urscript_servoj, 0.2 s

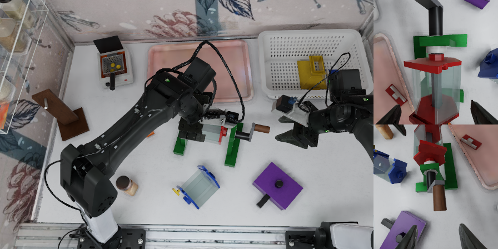R joints 2 83 67 -61 -41 -66, 283 -186 191, 15 66 -74, 96 -28 -6, 52. L joints -38 109 100 -67 9 65, 312 24 175, 9 -28 -95, -96 23 -16, 87. Camera -11 7 905, 40 8 -91, 2 -100 -8
servoj([0.0388, 1.4430, 1.1662, -1.0597, -0.7093, -1.1480]) # right
rq_move(114) # right
servoj([-0.6558, 1.8994, 1.7535, -1.1662, 0.1617, 1.1375]) # left
rq_move(20) # left

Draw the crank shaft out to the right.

servoj([0.0484, 1.4554, 1.1837, -1.0268, -0.7383, -1.1875]) # right
rq_move(116) # right
servoj([-0.6558, 1.8994, 1.7535, -1.1662, 0.1628, 1.1380]) # left
rq_move(18) # left
